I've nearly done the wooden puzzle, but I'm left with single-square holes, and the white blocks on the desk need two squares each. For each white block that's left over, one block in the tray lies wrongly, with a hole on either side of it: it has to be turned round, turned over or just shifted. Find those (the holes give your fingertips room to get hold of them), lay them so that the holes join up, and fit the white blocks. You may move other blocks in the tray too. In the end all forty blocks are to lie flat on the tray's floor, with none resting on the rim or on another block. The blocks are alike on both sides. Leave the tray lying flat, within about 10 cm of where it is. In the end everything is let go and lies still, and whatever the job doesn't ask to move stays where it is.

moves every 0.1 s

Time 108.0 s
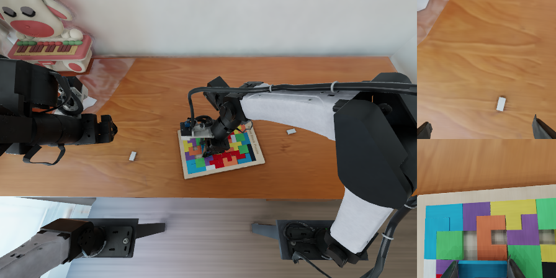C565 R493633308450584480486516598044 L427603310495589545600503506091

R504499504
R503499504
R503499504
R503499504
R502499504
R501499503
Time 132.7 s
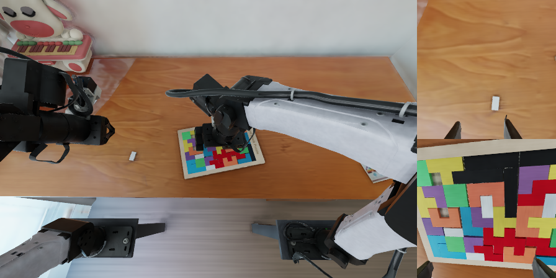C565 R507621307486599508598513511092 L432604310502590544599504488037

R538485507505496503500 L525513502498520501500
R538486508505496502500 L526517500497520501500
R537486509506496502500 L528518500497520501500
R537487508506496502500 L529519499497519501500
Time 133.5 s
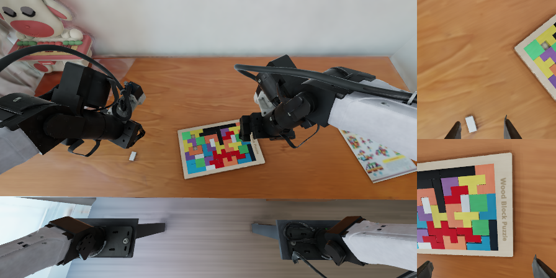C565 R536612312484597520599514510092 L451611313517590539587505451037

R536490506505494502500 L532521499497519501500
R536491506505494501500 L532520499498519501500
R536491505505494501500 L533518500499519500500
R536491504505494501500 L534517501500519500500
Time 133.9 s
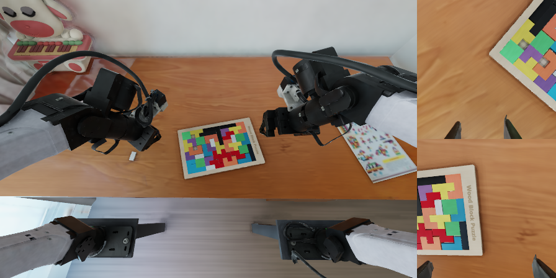C565 R550609314485595526599513509092 L461618313523591534576505435037

R536491504505493500500 L534516502500519500500
R536492504505493500500 L534514503500519499500
R536492503505493500500 L534511506501519499500
R535493503505493499500 L535508508502519498500
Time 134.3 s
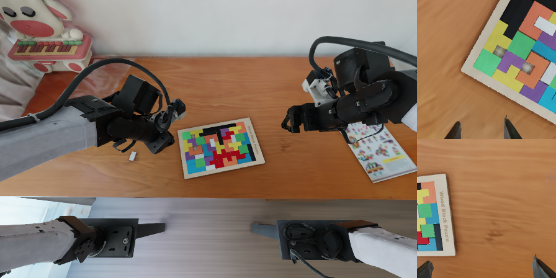C565 R565606317487594533599510509092 L471624312528592527563504422037

R535492503505493499500 L534508507503520497500
R535493504506493498500 L533508507503520497500
R532493504507494497500 L530508505502519498500
R527492505507494497500 L527506505502517498500
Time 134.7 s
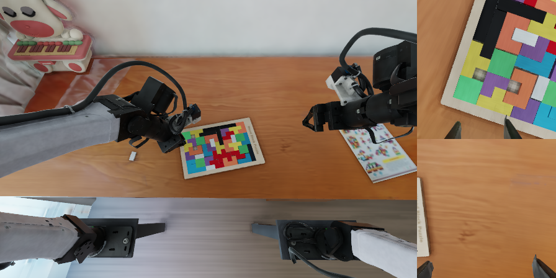C565 R579603318491592538599506509092 L479629313533592522548504412037

R521493505507494497500 L523504505502515497500
R517494506506494497500 L519503505502513497500
R513495505506494498500 L517502505502511497500
R508496504504495499500 L515500504502509497500
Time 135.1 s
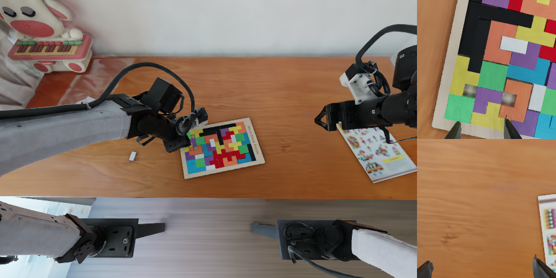C565 R586602319495590543599500510092 L483631314536591518538504407037

R502498503503495500500 L515501505502510497500
R498499503502495501500 L514501505502511497500
R497499503502496502500 L515503505502511497500
R497499503502497502500 L514503504502511497500
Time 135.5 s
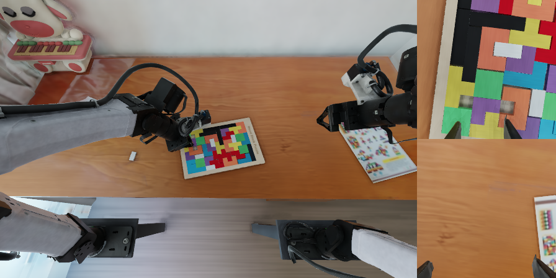C565 R587602319496590544599499512092 L485632314538591516530504405037

R496499503502497502500 L515502504502511497500
R496498503501497502500 L514502504502511497500
R497499502501498502500 L512500504502509497500
R498499502 L510499503502506497500
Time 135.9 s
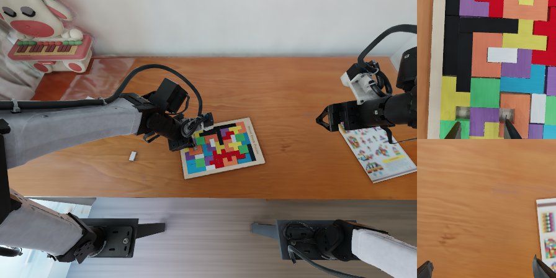C565 R586601319494589545599500514092 L487634314540591513522504403037

L509497504501504497500
L508497504501503497500
L507498503501502498500
L506498503
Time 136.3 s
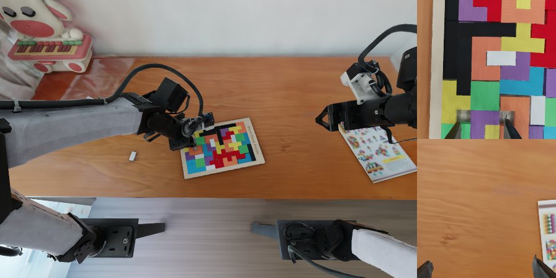C565 R586601319493589545599501514092 L487633314541590513521505402037

L505498503
L504499502
L503499501
hold
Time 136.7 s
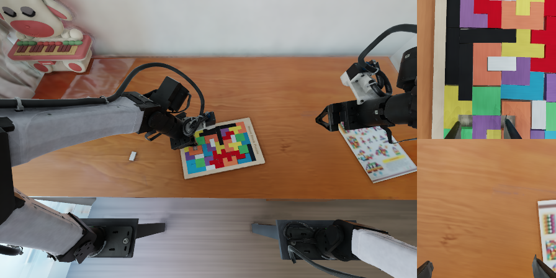C565 R586601319493589545599501514092 L489633315542590513520505402037

hold
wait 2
L498503500499500500500
L498506500498501500500
L498506500
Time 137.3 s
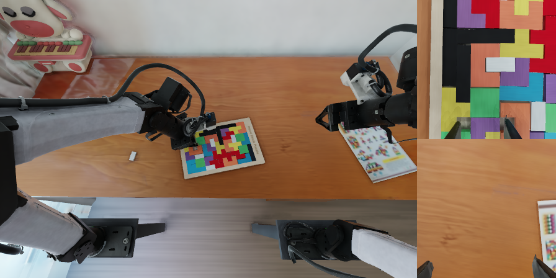C565 R586601319493589545599501514092 L489634314543590512519504402037

L497506500499500501500
L497505500499499501500
L496506500
L496507500498499501500
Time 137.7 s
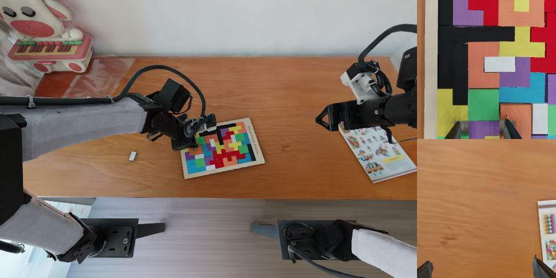C565 R586601319493589545599501514092 L489635314542590511518503402037

L495506500
L495504500
L496502500
L497501500
L497501500
L497501500
L497501499
L498501499
L498501499
L497501499
L498501499
L498501499
L498501499
L498501499
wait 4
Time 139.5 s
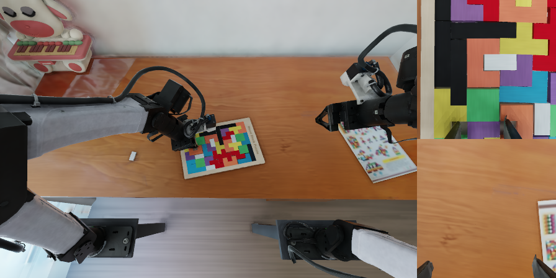C565 R586601320493589545599501514092 L489636314542590510519502402037

L499501499500500501486
L499501499500500501486
L500501499500500500493
L500500499500500500495
